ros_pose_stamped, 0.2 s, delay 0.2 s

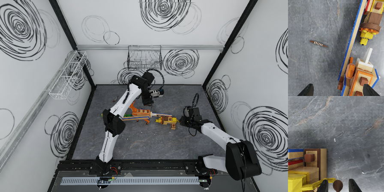R 301 -234 64, 52 18 -84, -13 -95 -29, 27. L 378 19 216, 18 -31 -93, -98 -14 -14, 63. Camera -126 65 886, 64 -1 -77, 0 -100 1
right_pose: {position: {x: 0.3012, y: -0.2337, z: 0.0641}, orientation: {x: -0.953, y: 0.100, z: -0.259, w: 0.123}}
right_gripper: {position: 0.0274}
left_pose: {position: {x: 0.3783, y: 0.0188, z: 0.2164}, orientation: {x: 0.734, y: -0.655, z: 0.172, w: 0.057}}
left_gripper: {position: 0.0634}

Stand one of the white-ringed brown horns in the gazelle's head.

right_pose: {position: {x: 0.3021, y: -0.2337, z: 0.0672}, orientation: {x: -0.952, y: 0.103, z: -0.261, w: 0.123}}
right_gripper: {position: 0.0294}
left_pose: {position: {x: 0.3779, y: 0.0199, z: 0.2189}, orientation: {x: 0.739, y: -0.648, z: 0.174, w: 0.060}}
left_gripper: {position: 0.0614}
